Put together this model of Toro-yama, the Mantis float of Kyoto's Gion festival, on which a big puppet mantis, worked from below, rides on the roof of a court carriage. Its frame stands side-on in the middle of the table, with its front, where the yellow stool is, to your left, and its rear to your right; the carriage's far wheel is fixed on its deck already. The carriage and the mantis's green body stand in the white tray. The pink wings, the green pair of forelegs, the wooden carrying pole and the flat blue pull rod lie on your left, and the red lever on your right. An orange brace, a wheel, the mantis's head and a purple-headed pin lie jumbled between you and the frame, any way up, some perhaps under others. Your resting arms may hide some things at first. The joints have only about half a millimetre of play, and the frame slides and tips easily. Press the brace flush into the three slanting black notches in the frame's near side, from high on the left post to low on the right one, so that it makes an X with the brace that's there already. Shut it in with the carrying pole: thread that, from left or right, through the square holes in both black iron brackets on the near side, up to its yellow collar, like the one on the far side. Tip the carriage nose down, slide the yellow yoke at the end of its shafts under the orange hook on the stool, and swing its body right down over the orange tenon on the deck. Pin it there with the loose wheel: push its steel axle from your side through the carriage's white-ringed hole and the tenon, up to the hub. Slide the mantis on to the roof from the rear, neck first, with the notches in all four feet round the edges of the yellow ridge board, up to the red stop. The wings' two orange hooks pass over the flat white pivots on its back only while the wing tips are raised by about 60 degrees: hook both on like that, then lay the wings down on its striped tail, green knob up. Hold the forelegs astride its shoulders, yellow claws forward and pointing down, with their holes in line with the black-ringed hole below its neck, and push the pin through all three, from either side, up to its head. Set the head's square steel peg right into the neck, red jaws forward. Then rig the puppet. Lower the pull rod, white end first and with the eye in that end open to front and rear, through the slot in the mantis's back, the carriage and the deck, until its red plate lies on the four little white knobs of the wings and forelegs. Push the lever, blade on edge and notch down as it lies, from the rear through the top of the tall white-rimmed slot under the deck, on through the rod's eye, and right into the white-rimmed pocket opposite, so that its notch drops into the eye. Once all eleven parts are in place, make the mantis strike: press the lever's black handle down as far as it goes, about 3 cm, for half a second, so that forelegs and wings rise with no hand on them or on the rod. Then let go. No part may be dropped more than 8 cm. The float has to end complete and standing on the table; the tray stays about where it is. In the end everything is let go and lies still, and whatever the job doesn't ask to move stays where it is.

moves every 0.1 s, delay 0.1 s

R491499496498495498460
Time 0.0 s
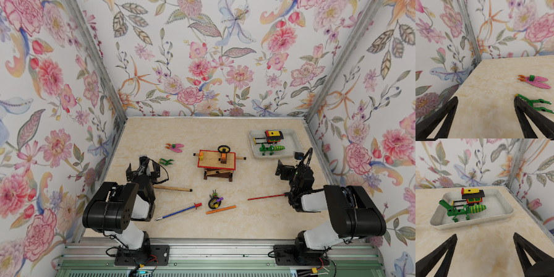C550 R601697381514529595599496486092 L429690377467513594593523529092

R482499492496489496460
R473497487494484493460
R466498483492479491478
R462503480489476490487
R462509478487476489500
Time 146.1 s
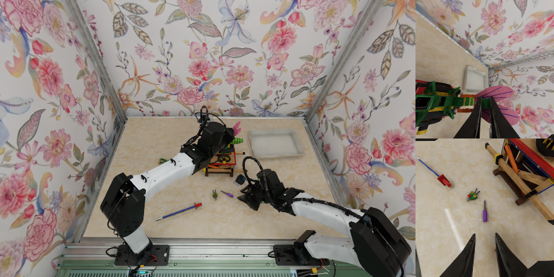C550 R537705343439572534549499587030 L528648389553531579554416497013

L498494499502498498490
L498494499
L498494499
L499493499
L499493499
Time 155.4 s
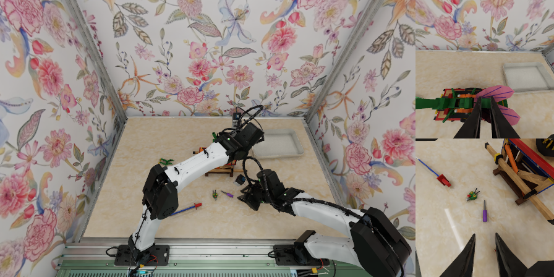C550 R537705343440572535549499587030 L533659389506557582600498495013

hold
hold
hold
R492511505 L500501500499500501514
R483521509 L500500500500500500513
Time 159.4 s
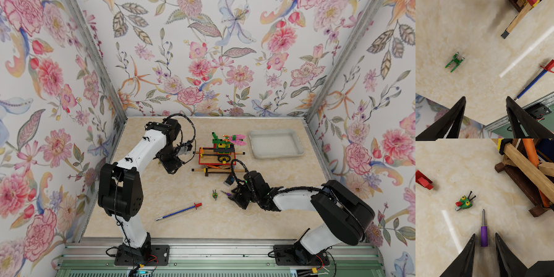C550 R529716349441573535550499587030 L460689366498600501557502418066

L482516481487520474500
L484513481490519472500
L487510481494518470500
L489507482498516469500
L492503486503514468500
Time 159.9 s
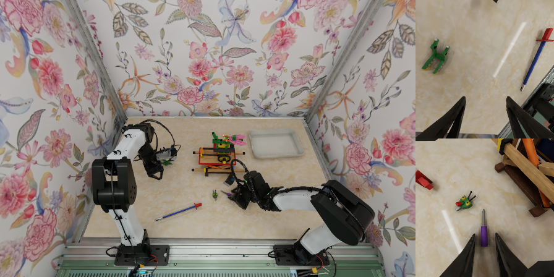C550 R529716349441573535550499587030 L446696362521597485539478411066

L494500489508512468500
L495499496511510467500
L497499501513508467500
L499501511515507468500
L500500518516506468500
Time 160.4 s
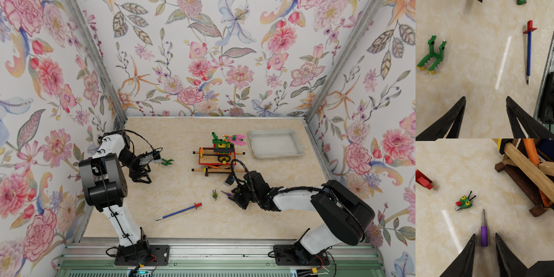C550 R529716349441573535550499587030 L437699360548587488522475406066

L504499530517505470500
L505498541518503473500
L509495538516501477500
L512496537514500479500
L513496536512498481500
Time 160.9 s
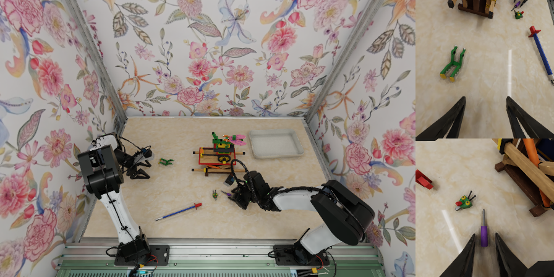C550 R529716349441573535550499587030 L434706371568573496509486401066

L512497535511497482500
L512497531509497484500
L510494524508497486500
L510493521507497488500
L511492518506498489500
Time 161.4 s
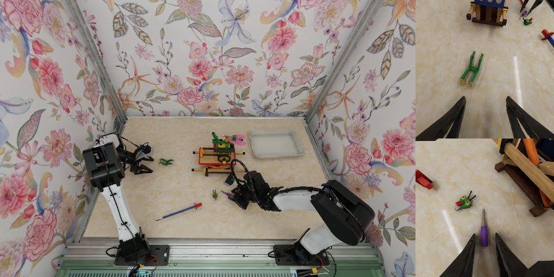C550 R529716349441573535550499587030 L435710382576564502509493401066

L510493517506498490500
L510494516505498490500
L510494514505497490500
L509493514505497490500
L509493514505497490500
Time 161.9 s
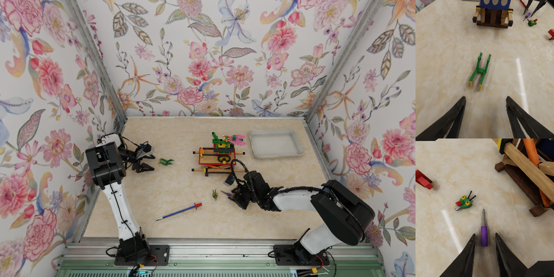C550 R529716349441573535550499587030 L436712386579561504508496400066

L509492514505498491500
L509491511504498492500
L508490508503498492500
L508489506503498493500
L507489505502497493500
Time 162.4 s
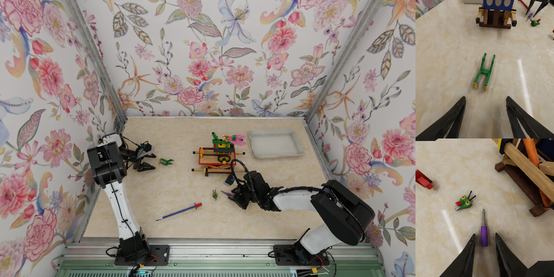C550 R529716349441573535550499587030 L436713388580559506508499400066

L507489504502497493500
L508489504502497493500
L507490504501498493500
L506492502501498495500
L504494501500499497500
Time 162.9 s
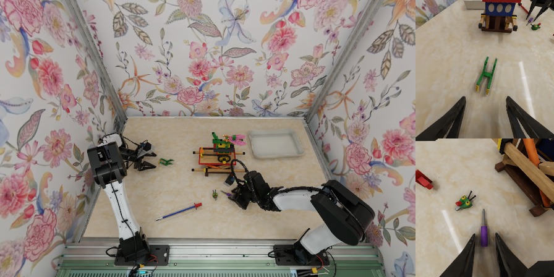C550 R529716349441573535550499587030 L437711389583556508510500400066

L502496499
L501498498
L500499498
L500499498
L500499498
hold
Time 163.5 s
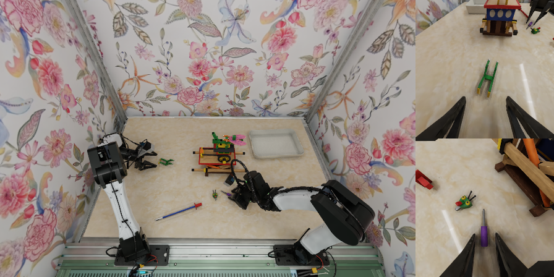C550 R529716349441573535550499587030 L438711390584554509510500401066

hold
hold
hold
L508504500
L515507501
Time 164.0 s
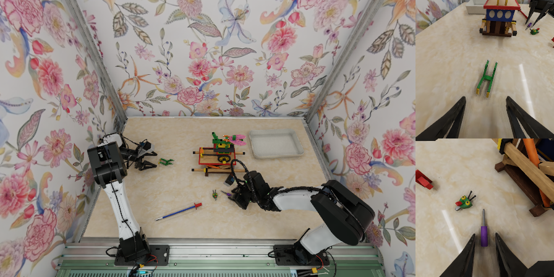C550 R529716349441573535550499587030 L438711389584554508510499401066

L519509503
L517505508504499501500
L511501511506498501500
L507497512507498501500
L503495513507498501500
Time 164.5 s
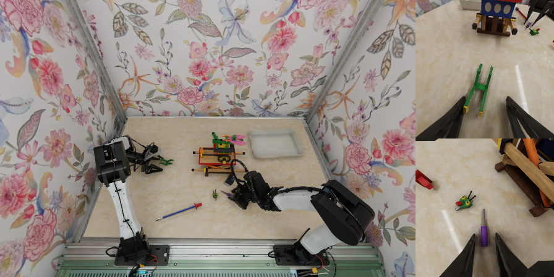C550 R529716349441573535550499587030 L446716387584553504509494401066

L503496512506498501500
L504497510506499501500
L506499509505499501500
L507500509505499502500
L504500508504499502500
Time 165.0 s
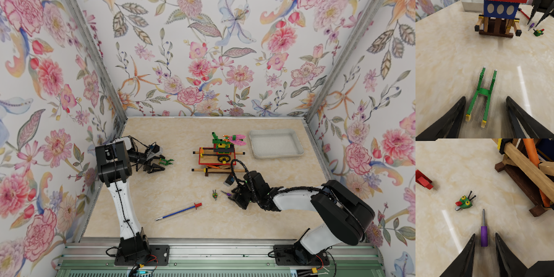C550 R529716349441573535550499587030 L448716389585553506510496401066

L501500507504499502500
L498500507504499502500
L498500506504500502500
L497500506504500503500
L497500505504500503500
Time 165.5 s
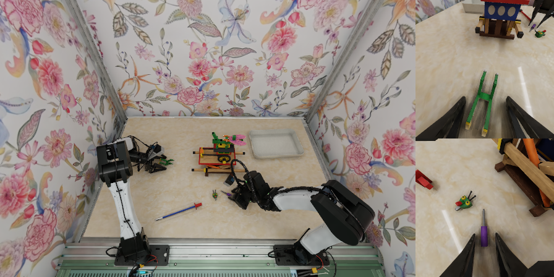C550 R529716349441573535550499587030 L449716389585552507510497401066

L498500505503500503500
L498499503502500502500
L498499502
hold
hold
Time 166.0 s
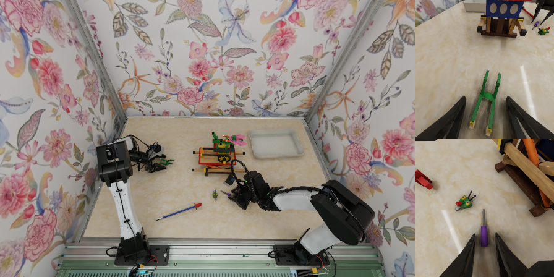C550 R529716349441573535550499587030 L449716390584553509511499401066

hold
hold
hold
hold
R500500500500500500470 L500499500500500500460
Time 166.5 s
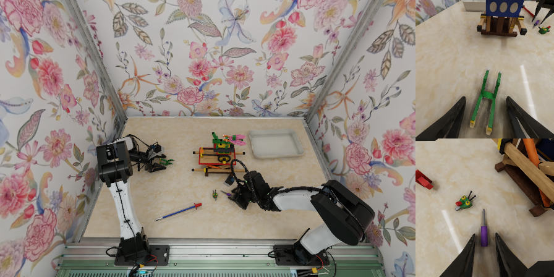C550 R529716349441573535550499587030 L449717390584554509511500401066

R499500500500500500470 L500499500500500500460
R499500500500500500488 L500499500500500500466
R500500500500500500491 L500499500500500500487
R500500501500500500491 L500499500500500500489
R500500501500500500491 L500499500500500500490
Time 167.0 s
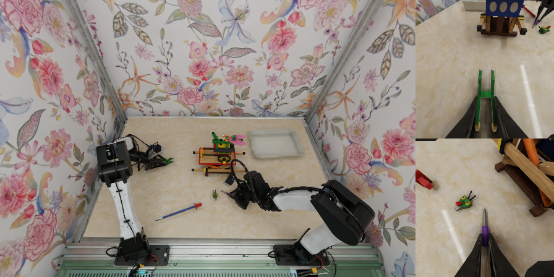C550 R529716349441573535550499587010 L449716390584554509510500401025

L500499500500500500490
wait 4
R500487499
R499473499499501500491
R496461502499507503491 L502486500
R494457505498512506491 L504472499
R495470503495516506491 L513461498500501500490
R497481502492517505491 L522458498500502500490
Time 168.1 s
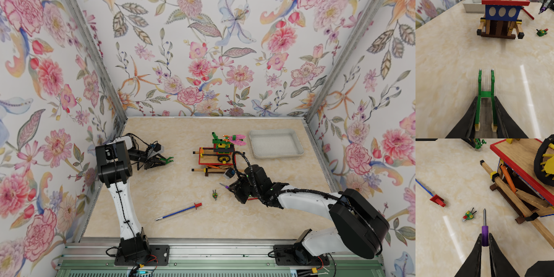C550 R526702351438568540554500584010 L449712390584554509511500401025

R497486503492518505491 L528461497499503500490
R496484505494518506491 L530465496497503500490
R495480507496518507491 L529467497497502500490
R495477508497518508491 L528467497497502500490
R497483507498514506491 L518477499
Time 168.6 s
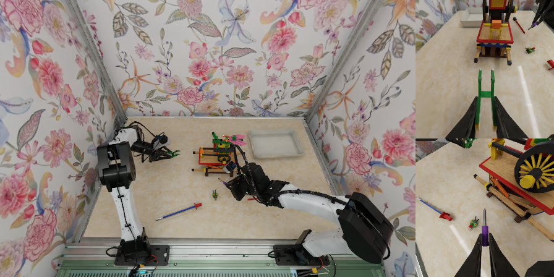C550 R523696352441567545568511573010 L460696389583555505505502400025

R497483508498514506491 L518476499
R496482508497515506491 L520475499497500500490
R494478508497516507491 L525469498498501500490
R496482507499513505491 L520475500
R498484507499514505491 L521474499499502500490
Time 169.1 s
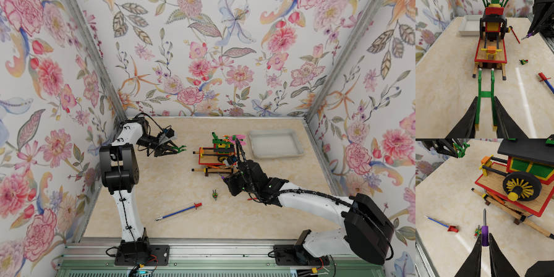C550 R520689354443563552577519561010 L468685388583556503503501400025

R498484507498515505491 L521474499
R496479508498517507491 L525469499498501501490
R497482508499513505491 L519477499
R498484508498514505491 L520474499499501501490
R498486508497515505491 L520474499498501501490
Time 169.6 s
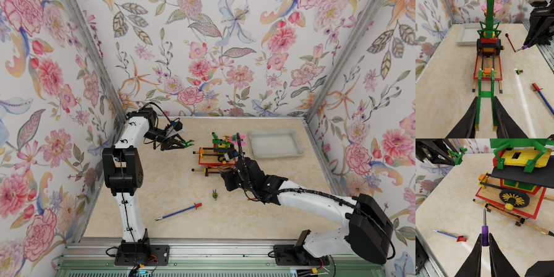C550 R518682356446561558583527549010 L478674387583556500499501400025

R496483508497517506491 L524469500498502501490
R497489507498514504491 L519479500
R497488509497517504491 L523480498497502500490
R496486510496520505491 L525482498496501501490
R493478512495523508491 L526486501497500501490
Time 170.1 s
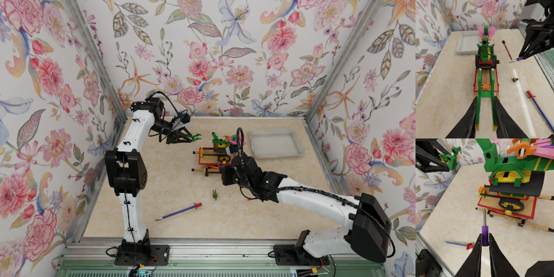C550 R515674358450558564587535535010 L486661386582557498496503400025

R493474513495525509491 L526497503497500501490
R496477514495526509491 L522511504495499501490
R499484513495524507491 L518513507496498501490
R502493510496520504491 L514513510
R505500512497515501491 L509513510
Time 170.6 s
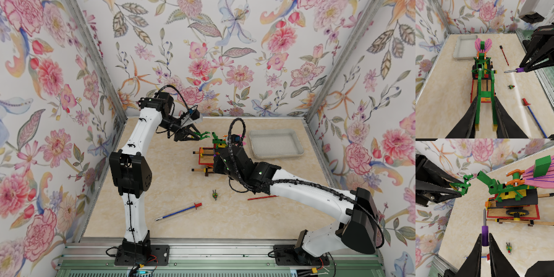C550 R510662362459555573586549512010 L495656383582558495495500400025

R506504514498512499491 L505512510
R505505515499509498491 L502512510
R505505513499507498491 L502511510
R506504513500506498491 L502511509
R506504514501505498491 L502511509
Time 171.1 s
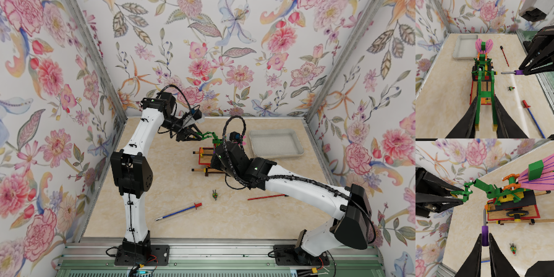C550 R510661365464556574586551503010 L496657384581558496496499400025

R505504515501504498491 L501510508
R504505516501504498491 L501510506
R502504514501503498491 L501510504
R500503510 L501510504
R499503507 L500509504
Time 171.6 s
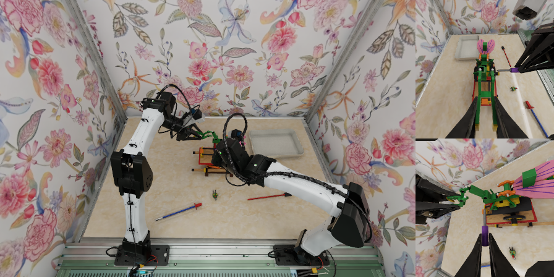C550 R511661368466557575586551500010 L496657385582557497496501400025

R500503506 L500509503
R500503506 L499509503
R500504505 L498508503
R500503505 L498508503
R500501504 L498508503
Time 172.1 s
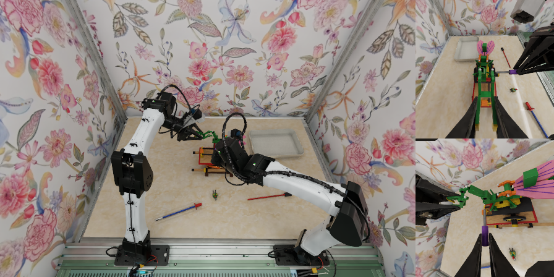C550 R511662369467557575586550500010 L497657385583556496495500400025

R501499503 L498508503
R501497503 L498508503
R501497502 L498508503
R501498501 L498508503
L498508503
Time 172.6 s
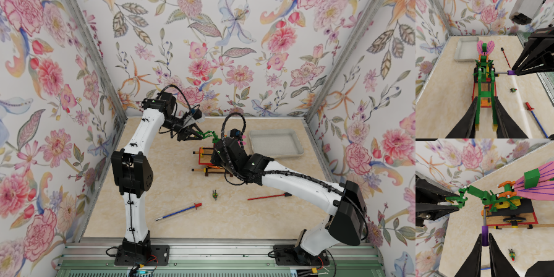C550 R511662369468557576587550500010 L497657385583556496495500400025

L498508503
L498508503
L498508503
L496502502500500502490
L495497501500500500490
L493495502
L492494501
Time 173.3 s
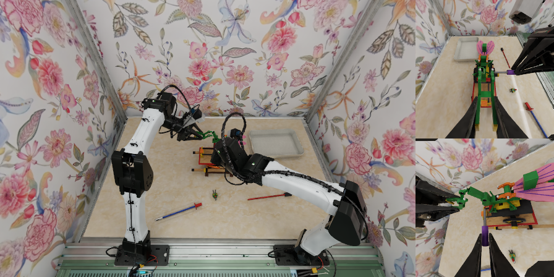C550 R511662370468556576587550500010 L497657385583555495495499400025

L489495502
L486496504
L487496503
L487498504501499502490
L488499504500500503490
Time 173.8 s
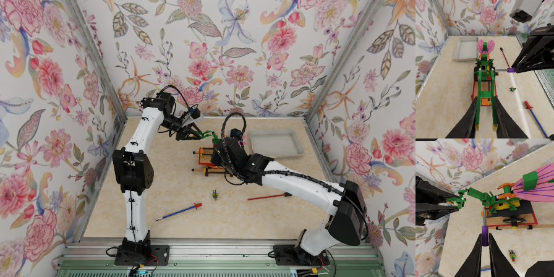C550 R511662370468556576587550500010 L495658386583555494495498400025

L492494501
L495491499501503501490
L496491496499504501490
L497490496499504501490
L497491493499503500490
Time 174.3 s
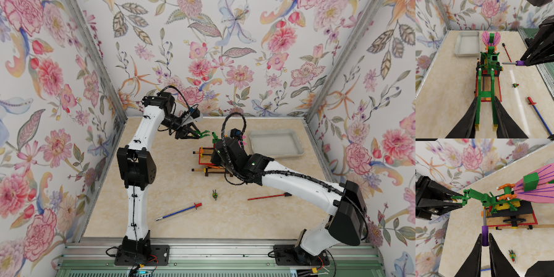C550 R511662370468556576587550500010 L494662390581559493494497400025

L496489489
L497486489
L497485491
L497485491
L498485493
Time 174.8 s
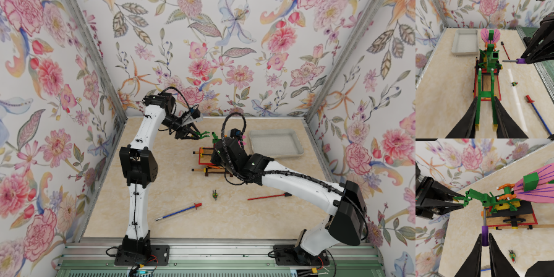C550 R511662370468556576587550500010 L493663389580559490492494400025

L498485495
L499486497503500498490
L500488498503500498490
L501489498503500498490
L501491499
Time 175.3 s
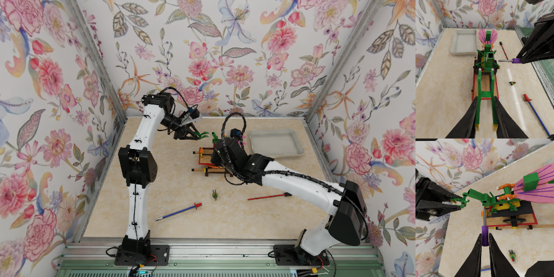C550 R511662370468556576587550500010 L493661388580560490492494401025

L501495500
hold
hold
hold
L501501501
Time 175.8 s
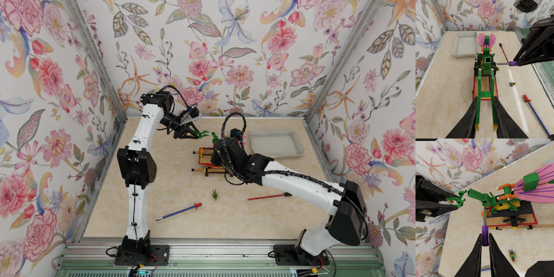C550 R511662370468556576587550500010 L493659388580559491491496400025

L500502501
L500502501
L500502500
L500502500
L500502500
L500502500
hold
L500502500
hold
L501502499
L501501498501499500490
L502501498503499499490
L502497498505498499490
